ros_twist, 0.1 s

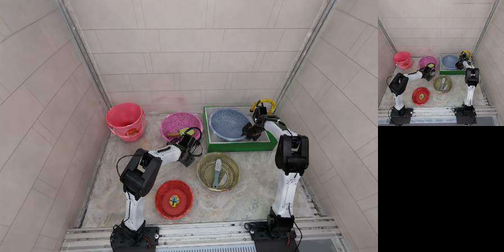R 495 -286 68, 32 30 -90, 65 62 43, 12. L 373 66 24, 35 -18 -92, 72 68 14, 34. Camera -126 82 909, 65 -3 -76, -4 -100 1

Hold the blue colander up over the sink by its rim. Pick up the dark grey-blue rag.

right_twist: {linear: {x: -0.010, y: -0.012, z: -0.010}, angular: {x: 0.00, y: 0.00, z: 0.00}}
right_gripper: {position: 0.000}
left_twist: {linear: {x: 0.002, y: 0.002, z: -0.009}, angular: {x: 0.00, y: 0.00, z: 0.00}}
left_gripper: {position: 0.000}
